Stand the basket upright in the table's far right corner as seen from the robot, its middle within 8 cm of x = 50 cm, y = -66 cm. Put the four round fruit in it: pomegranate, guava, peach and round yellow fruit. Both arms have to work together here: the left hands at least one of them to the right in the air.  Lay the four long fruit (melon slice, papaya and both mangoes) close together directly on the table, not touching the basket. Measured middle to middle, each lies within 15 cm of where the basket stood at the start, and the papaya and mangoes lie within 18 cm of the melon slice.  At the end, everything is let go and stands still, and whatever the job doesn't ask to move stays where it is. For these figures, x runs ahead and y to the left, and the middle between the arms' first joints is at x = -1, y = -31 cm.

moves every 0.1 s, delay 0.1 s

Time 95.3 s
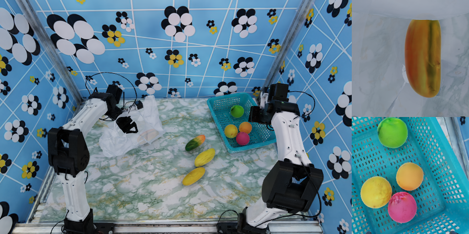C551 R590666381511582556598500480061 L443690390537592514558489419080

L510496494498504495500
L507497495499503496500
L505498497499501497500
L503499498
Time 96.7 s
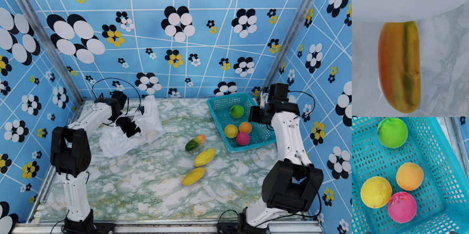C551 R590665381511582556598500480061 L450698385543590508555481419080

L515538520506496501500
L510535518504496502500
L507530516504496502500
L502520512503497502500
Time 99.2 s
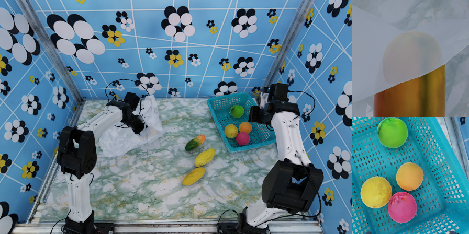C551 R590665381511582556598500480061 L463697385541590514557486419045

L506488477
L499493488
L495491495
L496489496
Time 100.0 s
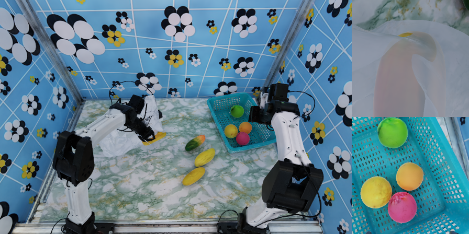C551 R590665381511582556598500480061 L467694377541591511556485419045

L498495500
hold
hold
hold
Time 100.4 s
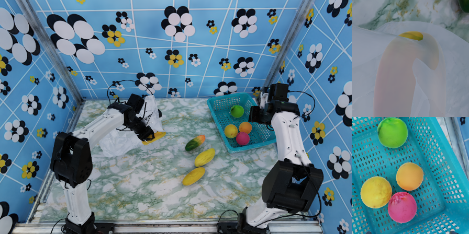C551 R590665381511582556598500480061 L467692377541590512556486419045

hold
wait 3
L513501492501501500490
L525502483500502500490
L543503470501503500490
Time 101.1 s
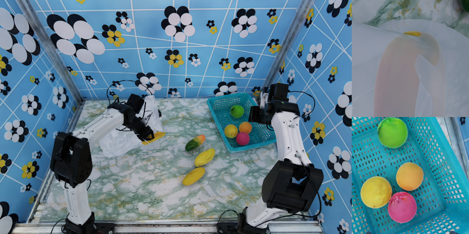C551 R590665381511582556598500480061 L467693376540591512557485419045

L560501461502504499490
L568499458503503498490
L568498460503501497490
L561508469503499496490
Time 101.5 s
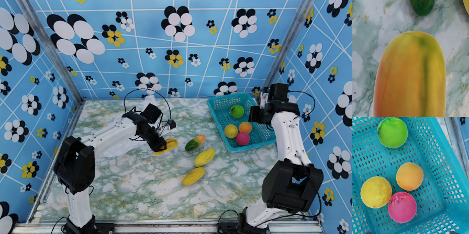C551 R590665381511582556598500480061 L484695362540591508551485415045

L554519475503498497490
L538535491503497497490
L526549504502497498490
L515553510501497499490
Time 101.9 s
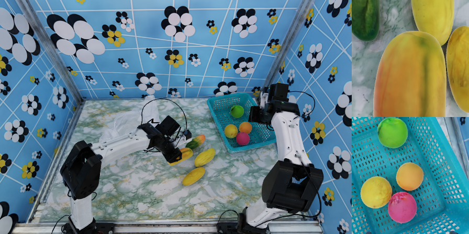C551 R590665381511582556598500480061 L499698352543590509549485414045

L509549510
L508529508
L508514508503499498490
L508509507503500498490
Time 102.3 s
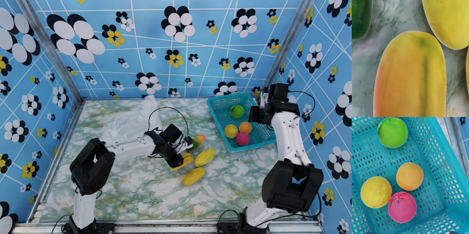C551 R590665381511582556598500480061 L501710353542591509551485415045

L505510505
L504510504501500500526
L503511503500500500526
L502511502500500501522
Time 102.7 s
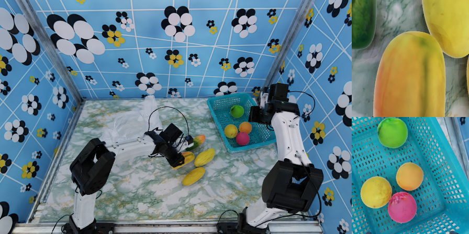C551 R590665381511582556598500480061 L502710354543590510551486415058

L501509501
L497490499
L493471497
L486448493
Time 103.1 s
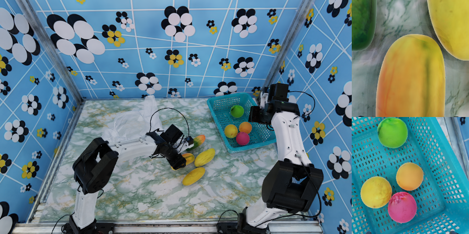C551 R590665381511582556598500480061 L502712354542590510551486415070

L480423491
L469414481503500497500
L458420468503501497500
L447442452
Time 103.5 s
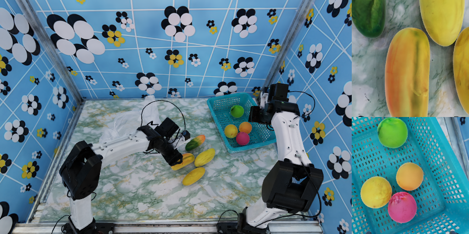C551 R590665381511582556598500480061 L496695352543589512552486416070

L443463444497502502500
L452478452496502503500
L463483462496502502500
L478489476497502501500
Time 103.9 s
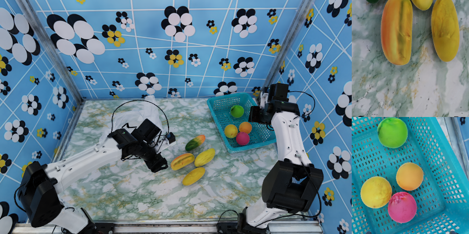C551 R590665381511582556598500480061 L481682339544589513552487416070

L487494484497502501500
L492496489498502501500
L494496491498502500500
L495496491
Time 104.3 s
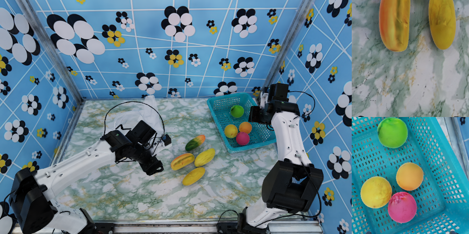C551 R590665381511582556598500480061 L478681336543590513553487416070

L495496492
L496495493
L498495495
L499497497
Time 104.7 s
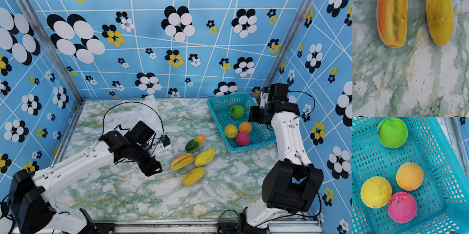C551 R590665381511582556598500480061 L477680334543590511552486416070

hold
hold
hold
hold
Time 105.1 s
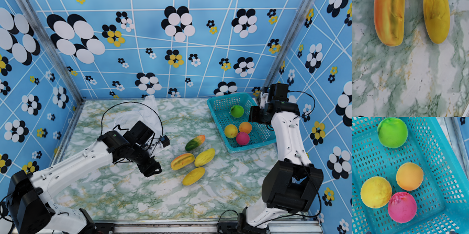C551 R590665381511582556598500480061 L477680334543590510551485415070

hold
hold
hold
hold
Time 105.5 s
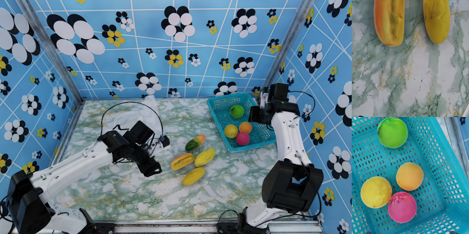C551 R590665381511582556598500480061 L477680334543590510551485415070

hold
hold
hold
hold
